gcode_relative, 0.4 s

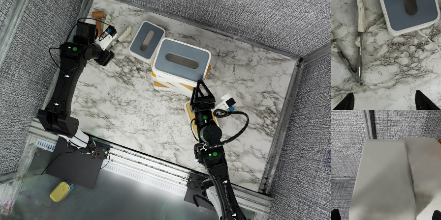R 366 -87 373, 89 46 0, 0 1 -100, 93. L 429 321 200, 38 -12 -92, -39 -92 -4, 65. Camera 167 -29 1199, 10 3 -99, 31 -95 0

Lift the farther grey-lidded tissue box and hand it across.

T1 G91 G1 X-22.4 Y-13.0 Z2.9 A0.0 B0.0 C0.0 S93.6
T2 G91 G1 X39.5 Y-12.2 Z-16.4 A-1.5 B-2.2 C4.5 S65.6
